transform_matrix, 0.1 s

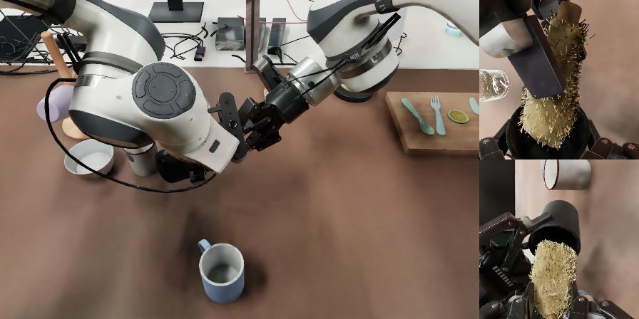R 455 37 172, -46 75 -47, 20 -42 -88, 41. L 467 116 128, 48 3 -87, -84 -26 -47, 81. Camera -10 -3 676, 65 4 -76, 4 -100 -1
right matrix: 0.865 0.199 -0.462 0.455 0.500 -0.424 0.755 0.037 -0.046 -0.884 -0.466 0.172; gripper: 0.041
left matrix: 0.242 -0.842 0.483 0.467 -0.966 -0.258 0.033 0.116 0.097 -0.474 -0.875 0.128; gripper: 0.081

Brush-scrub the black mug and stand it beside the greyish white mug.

right matrix: 0.864 0.199 -0.463 0.458 0.502 -0.428 0.752 0.065 -0.048 -0.881 -0.470 0.153; gripper: 0.001
left matrix: 0.241 -0.842 0.483 0.467 -0.966 -0.258 0.032 0.116 0.098 -0.474 -0.875 0.128; gripper: 0.041
